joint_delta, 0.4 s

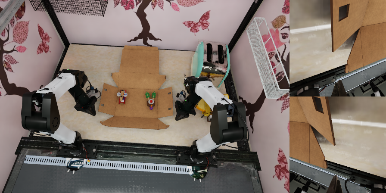R joints 11 87 57 -75 -26 3, 170 -198 91, -33 38 -87, 1 -92 -40, 0. L joints 0 87 56 -79 23 7, 169 238 91, -32 -38 -86, -1 -91 41, 0. Camera -184 -35 915, 50 1 -87, 6 -100 2

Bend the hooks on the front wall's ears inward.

R525516454507485503500 L487514455499498505500
